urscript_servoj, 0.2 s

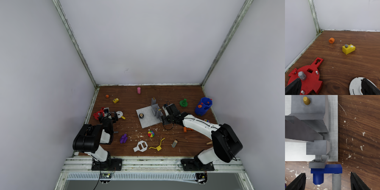R joints 32 87 51 -24 5 15, 308 -123 77, 45 19 -87, 30 -95 -5, 71. L joints -2 92 10 69 -19 1, 353 346 98, 94 28 -21, 26 -96 -10, 94. Camera -130 49 910, 64 2 -77, 0 -100 -2
servoj([0.5606, 1.5101, 0.8817, -0.4179, 0.0899, 0.2542]) # right
rq_move(63) # right
servoj([-0.0340, 1.6057, 0.1702, 1.2099, -0.3231, 0.0244]) # left
rq_move(0) # left

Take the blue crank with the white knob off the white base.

servoj([0.5600, 1.5357, 0.8761, -0.3779, 0.0831, 0.2436]) # right
rq_move(65) # right
